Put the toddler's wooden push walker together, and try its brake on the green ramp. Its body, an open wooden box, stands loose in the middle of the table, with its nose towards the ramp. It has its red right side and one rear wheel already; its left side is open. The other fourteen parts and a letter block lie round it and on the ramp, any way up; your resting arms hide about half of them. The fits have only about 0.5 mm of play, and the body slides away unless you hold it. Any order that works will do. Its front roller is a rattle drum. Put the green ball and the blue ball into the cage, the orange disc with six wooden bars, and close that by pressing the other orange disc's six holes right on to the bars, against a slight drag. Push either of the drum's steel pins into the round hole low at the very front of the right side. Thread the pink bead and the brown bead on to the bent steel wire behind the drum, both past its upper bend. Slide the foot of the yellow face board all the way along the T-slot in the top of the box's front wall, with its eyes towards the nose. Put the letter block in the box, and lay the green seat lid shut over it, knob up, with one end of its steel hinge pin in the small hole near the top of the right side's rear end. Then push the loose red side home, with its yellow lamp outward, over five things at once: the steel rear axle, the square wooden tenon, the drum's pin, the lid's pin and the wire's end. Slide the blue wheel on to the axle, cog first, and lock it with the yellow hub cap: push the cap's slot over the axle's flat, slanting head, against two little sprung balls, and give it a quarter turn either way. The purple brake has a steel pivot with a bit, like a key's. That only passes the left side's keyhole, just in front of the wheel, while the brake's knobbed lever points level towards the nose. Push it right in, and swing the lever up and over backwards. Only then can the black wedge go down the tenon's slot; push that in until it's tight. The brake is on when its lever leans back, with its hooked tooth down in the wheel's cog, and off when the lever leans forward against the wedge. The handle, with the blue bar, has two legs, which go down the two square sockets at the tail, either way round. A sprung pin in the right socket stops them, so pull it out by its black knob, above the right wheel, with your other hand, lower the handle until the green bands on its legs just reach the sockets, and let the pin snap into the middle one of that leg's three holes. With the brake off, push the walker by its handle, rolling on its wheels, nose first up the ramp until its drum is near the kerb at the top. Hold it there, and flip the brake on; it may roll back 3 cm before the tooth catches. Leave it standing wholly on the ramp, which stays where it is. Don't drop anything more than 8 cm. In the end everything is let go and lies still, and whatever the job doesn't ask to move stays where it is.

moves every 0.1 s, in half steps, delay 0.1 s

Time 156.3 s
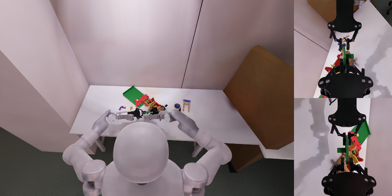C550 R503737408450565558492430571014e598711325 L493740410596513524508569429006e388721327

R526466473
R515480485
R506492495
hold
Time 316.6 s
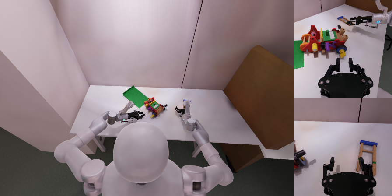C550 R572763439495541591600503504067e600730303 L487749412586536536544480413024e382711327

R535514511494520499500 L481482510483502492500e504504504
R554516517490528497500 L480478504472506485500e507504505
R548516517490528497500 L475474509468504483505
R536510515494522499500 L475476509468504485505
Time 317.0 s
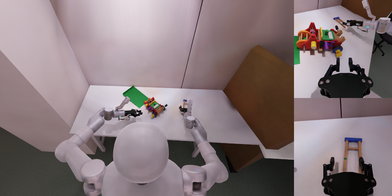C550 R582766442513546588599501485067e596732307 L483744412591533526539461416024e383710328

R517508506496512498500 L477472510470504483500
R504504502 L477474510470504483500
L477476508468506485500
R500504498 L479476508470506485500
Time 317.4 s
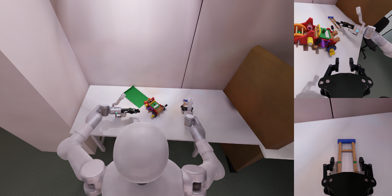C550 R585767444519548586598500478067e594733310 L478739413595526515529438427028e385709331

R500504498 L487486509483502490500
R498504498 L491490507485500493500
R498504498 L490490501483502492500
L488490503485502491500
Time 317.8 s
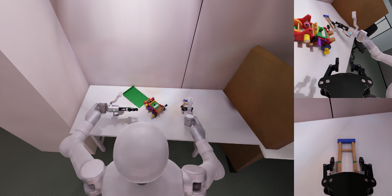C550 R585767444520548586597500478067e594733310 L476735414597520509522426436028e387709334

L490494505487502493500
L492490505485502493500
L492490503485504493500
L492492503489502495500
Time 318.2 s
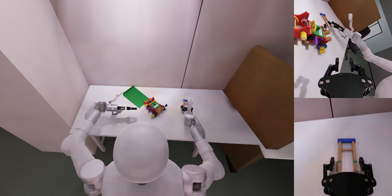C550 R585767443520548585597500478067e594733310 L474733414599516505516419444028e389708336

L496500504
hold
hold
hold
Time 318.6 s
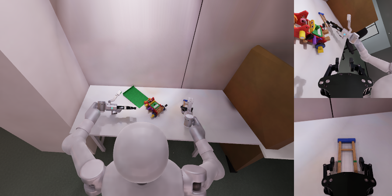C550 R585767443520548585597500478067e593733310 L473732414599514504514417447028e390708336

R506508516
R509514529
R509512531
R504504520
R504504516
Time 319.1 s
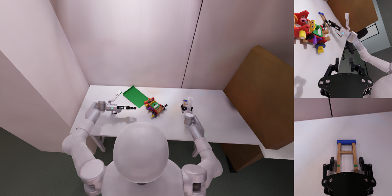C550 R587770448520548585598499478067e591732314 L473732414599514504514417447028e390708337

R506504518
R506504518
R504504516
R501504514500500502500
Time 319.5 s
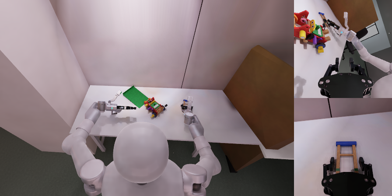C550 R588772450520548585597499478067e590732316 L473733414599514504514417447028e390708337

R503502514
R503502514
R503500510
R501498506
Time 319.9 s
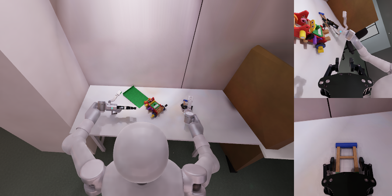C550 R588773453519549585597500478067e588731318 L473733414599514504514417447028e390708337

R500496504
R500498502502500500478
R500498502502500500478
R500500500500500502485
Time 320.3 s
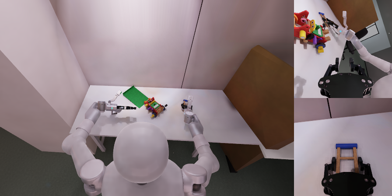C550 R588773453520548585597500478057e588731318 L473733414599514504514417447028e390708337

R500500500500500502490
R500500500500500500490
R502500500500500500490
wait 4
R500476500 L530504501
R498450498 L559508502
R498454502 L550504495
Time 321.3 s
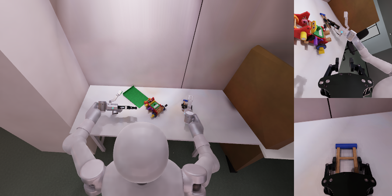C550 R588771453519549585598500478057e589731318 L476733415599515505515417447028e391709337

R477460492508496499490 L544506496498502498505
R458462478510492499490 L550508501498500498505
R464472479506494501490 L544506496
R462478478508494501490 L518502496
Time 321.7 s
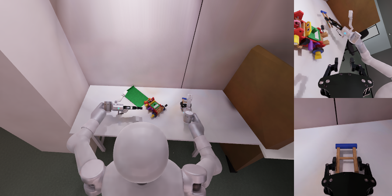C550 R582763451516545588598501481057e591731315 L486734415599514504514416447032e395711339

R449474473510492499490
R438472466510490499490
R464482479508494499490
R464484479508496499490
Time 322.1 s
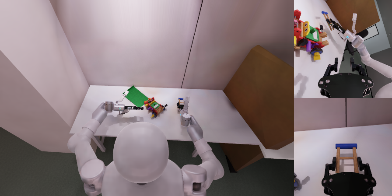C550 R573758445512540591599502486057e593733310 L487734415599514504514416447032e396711340

R451478473510494499490
R434474466510490501490
R462486478506494501490
R462486478506494499490
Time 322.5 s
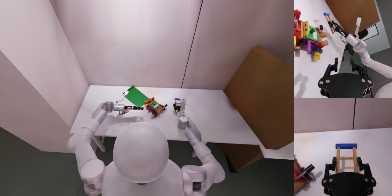C550 R563754440507534594600503491057e593735306 L487734415599514504514416447032e396711339

R449480471510492499490
R434478464512490501490e492518479
R462490478506496499490e490514485
R460490478506496501490
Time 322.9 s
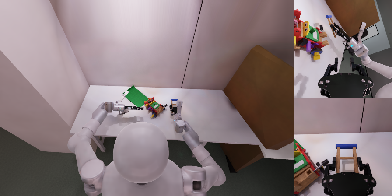C550 R554750435503528596600503496057e593737303 L487734415599514504514416447032e396711339

R447480473508492501490
R430482465510490501490
R458488478506494499490
R455492476506494501490
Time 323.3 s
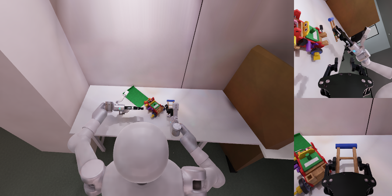C550 R545747430499523597600503501057e592739301 L487734415599514504514416447032e396711339

R447484471510494501490
R430486463510490501490
R455492476506494501490
R458492478506494501490
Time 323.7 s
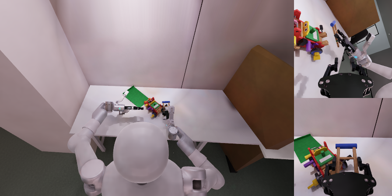C550 R535745425494517598600503506057e591740299 L487734415599514504514416447032e396711339

R445486471510492501490
R432486462510490501490
R457492476506494501490
R457494476506494501490e483514492
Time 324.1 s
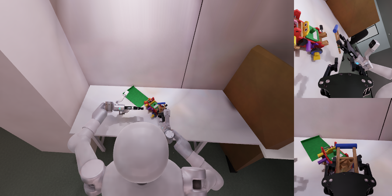C550 R525743419489512599599503511057e589742298 L487734415599514504514416447032e396711339

R445490471510492499490
R428492463510490501490
R455494476506494501490
R457496476506494501490
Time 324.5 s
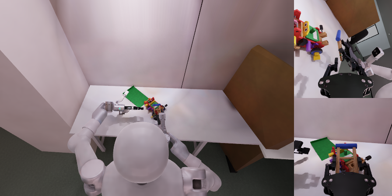C550 R514742414484506599599501516057e586745297 L487734415599514504514416447032e396711339

R453494474510492501490
R447498471508492503490
R458498478506494501490
R472498485504496502490
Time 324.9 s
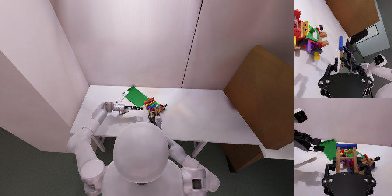C550 R506741409479500598598501521057e584746296 L487734415599514504514416447032e396711339

R479498488504496500490
R481500488504496500490
R481498490
R483498492504498502490
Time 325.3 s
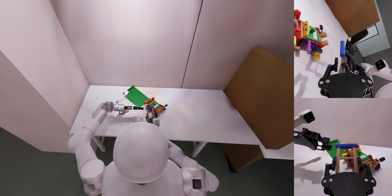C550 R501741407477497597597500523057e582747296 L487734415599514504514416447032e396711339

R483498492
R485500491502498500490
R485498491504498500490
R487498493
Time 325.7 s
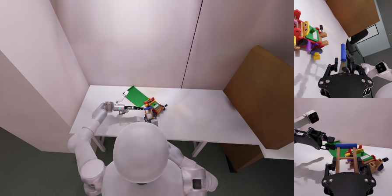C550 R499741405475495597597500525057e581748296 L487734415599514504514416447032e396711339

R492500497
R498498498
hold
hold
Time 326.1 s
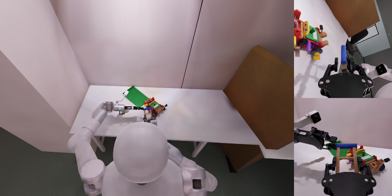C550 R497741405475495597597500525057e580748296 L487734415599514504514416447032e396711340

R498496500
R498496500
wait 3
L516502500
L530504499
L534504499
L524502498
L518502498
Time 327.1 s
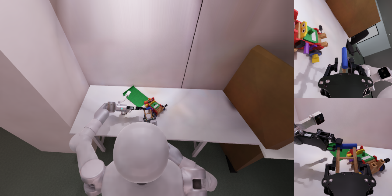C550 R497741405475494597597500525057e580748296 L492735415599514504514416448032e398712340

L516502500
L518502498
L516502500
L510502501
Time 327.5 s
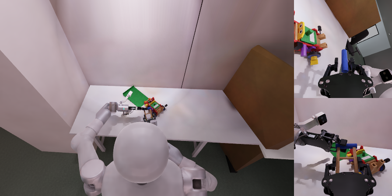C550 R497741405475494597597500525057e580748296 L495736415599514504514416447032e399713341

L510500501
L512502501
L508500499
hold
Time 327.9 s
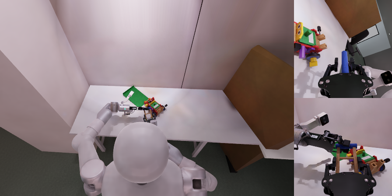C550 R497741405475494597597500525057e580748296 L497736415599514504514416447032e401713342

L502498500500502498474
L502500500500502498474
L500502502500500500483
L500500500500500500492
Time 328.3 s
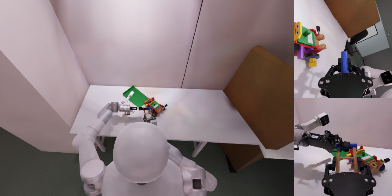C550 R497741405475494597597500525057e580748296 L498736415599513503513416448016e401714342

L500500500500500500492
L498500500500500500492
L498500500
L500498500
L500498500
hold
R500500498500498500514
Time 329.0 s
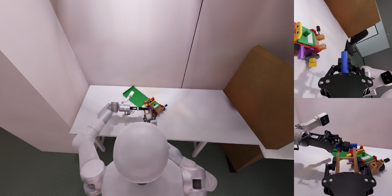C550 R497741405475494597597500525057e580748296 L498736415599513503513416448016e401714342

R500500498500498500509
R502500500500500500506
R504504502
R502504502
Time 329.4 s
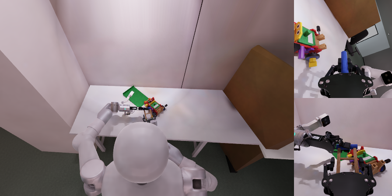C550 R497740404474494596597500526066e581748296 L498736415599513503513416448016e401713342

hold
R506502483
R509502471
R507504467
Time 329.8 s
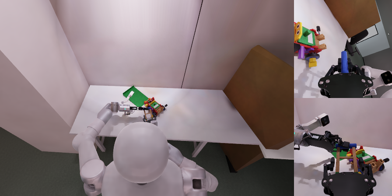C550 R498740403475494597597500525066e581748295 L498736415599513503513416448016e401713342

R504504478
R502504482
R504502483
R504502483
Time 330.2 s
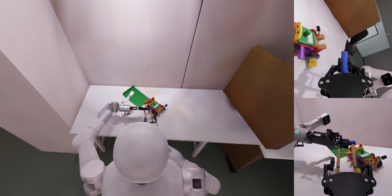C550 R499741398475494597597500525066e584747292 L498736415599513503513416448016e401713342

R504502483
R502502484
R502502484
R501500488
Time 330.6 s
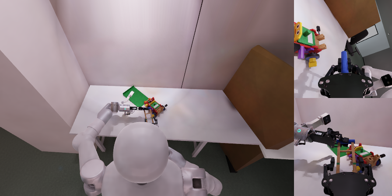C550 R500741395475494597597500525066e585747290 L498736415599513503513416448016e401713342

R499500494
hold
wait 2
R524498500495500509495 L508492501511496505490
R548494499490500517495 L518482504519494510490
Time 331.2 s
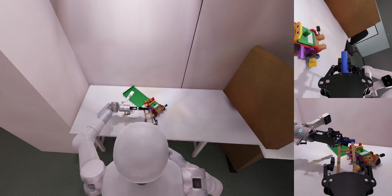C550 R500741394475495597597501525065e586746289 L498736415599514504514417447016e401713342

R566492502486502523492 L524472502525492514490
R573492503483502528494 L528468503530490515490
R551494503490500517500 L520474498519496508490
R551494507490500517495 L522478500519496510490
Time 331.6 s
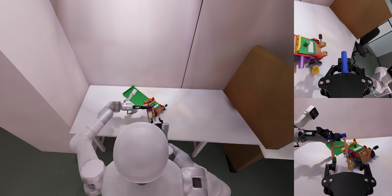C550 R512740395476501597595520524056e594741284 L503731416597522513525429435016e398712340

R561498510483500528500 L527478507528490515490
R570494517483502530493 L536466502534490517490
R566498520483502528495 L536472502534490517490
R561500524483502528492 L538474500532490517490
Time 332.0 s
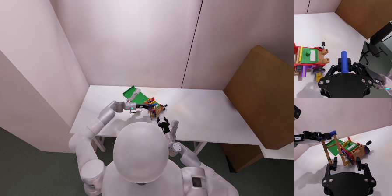C550 R524740397474508596589541520050e601735281 L509727417592529525537446424016e397711341

R559502528485502530495e515482486 L540476500532490517490
R553506533485502530493e507492489 L542478500532492517490
R550512535481504530495 L542484500532492517490
R542512538481502530492 L544486500532492517490
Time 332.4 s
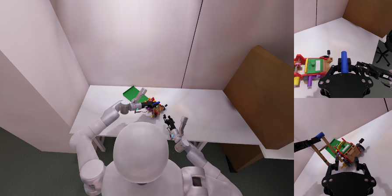C550 R534742403473515595577562513041e604732279 L516723419585534540550471418016e399709342

R538510542483502530495 L544488498532492517490
R533514547485502528494 L544490498532492517490e531510513
R525514550485502530500 L542494498532492517490e533512513
R519516554483502532500 L544502496530492515490
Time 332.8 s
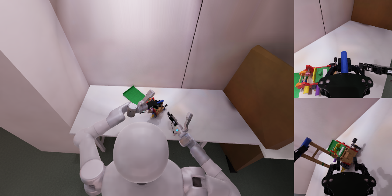C550 R541746411469522593562579502034e603733281 L523720420577533554558498419016e404709345

R514516557483502532500 L542506496530490515490
R506518560483502530500 L540506496530492515490
R500518558483502530500 L538506496528494515490
R500508538492502519500 L524504498515496511490
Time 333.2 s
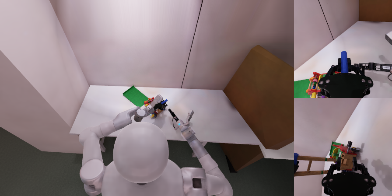C550 R543751421464527589543590490032e598737288 L530721421569528567563522425016e411711348

R497508532493502515500 L510514499507498505490
R493512535492500517500 L499520506
R491512535492500517500 L501524506502498502490
R493508529493500513500 L500520504
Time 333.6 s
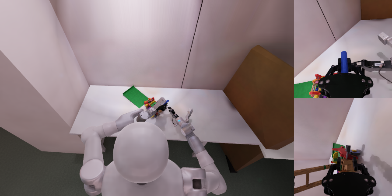C550 R542755429461529588531594483032e593740295 L532723421567526570563530428016e414711348

R496504517497500506500 L502514502
R495502513497500506500 L500508502
R493504513497500508500 L500506500
R493504515497500506500 L500504500
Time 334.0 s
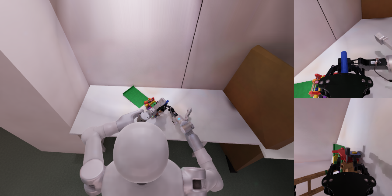C550 R541756431460530587526594480032e591741298 L532724421566526570563530429016e414711348

R493504515497500506500 L500504500
R493504515497500506500 L500504500
R493506513497500506500 L500504500
R495502509
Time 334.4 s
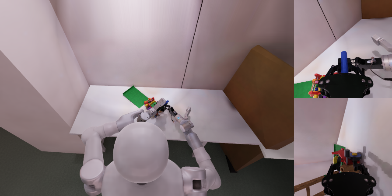C550 R540757434459530586523595477032e589741300 L533725421566526570563530429016e414712348

R496500504
hold
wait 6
R495504513
R492508521500500502500
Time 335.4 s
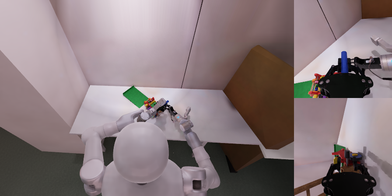C550 R540758435459530586521595477032e588741301 L532725421566527570563530428016e414712348

R492508523
R495504515
R497502512
R495504513
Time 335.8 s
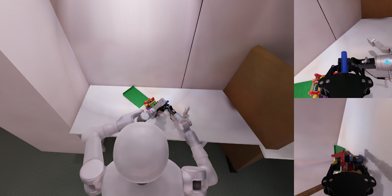C550 R538759439458530586520595477032e586742304 L532725421566527570563530428016e414712348

R495504515
R495504513502500502500
R495502513
R495506511
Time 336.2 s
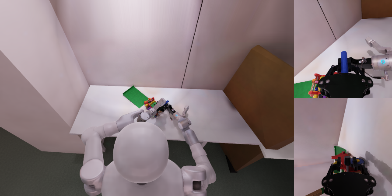C550 R537760441458529586520595478032e584742307 L532725421566527570563530428016e414712348

R497502508
hold
R500498500500500498475
R500498500500500498475
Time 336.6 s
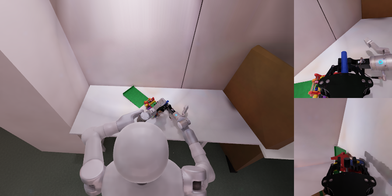C550 R537761442458529586520595477023e584742308 L532725421566527570563530428016e414712348

R500498500500500500485
R502500500500500500492
R502500500500500500492
R502498500500500500492
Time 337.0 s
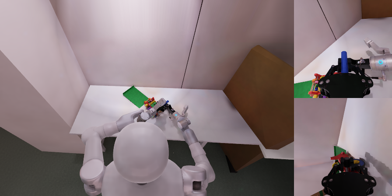C550 R537760442458529586520595477017e584742308 L532725421566527570563530428016e414712348

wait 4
L502504500502500500490
L502506502504500498490
L502510502
L498512502
L498506500
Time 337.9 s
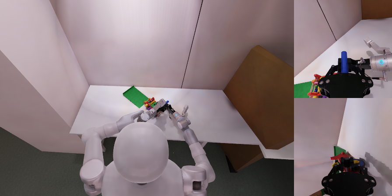C550 R537760442458529586520595477017e584742308 L533726422567525570564530429016e414713348

L498504500
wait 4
L498500502
L498502504
hold
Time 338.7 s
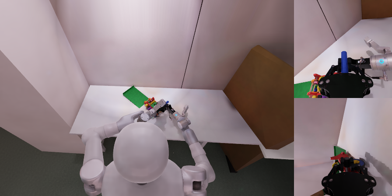C550 R537760442458529586520595477017e584742308 L533727422567525570564530429016e414713348

hold
L500502500
L500504500
L498506502
L498508502
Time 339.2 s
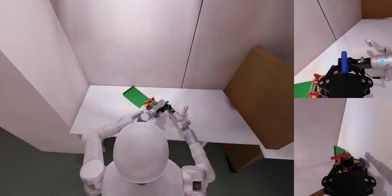C550 R537760442458529586520595477017e584742308 L533727422567525570564530429016e414713348

L496510502
L496512502
L496514504
L494516505
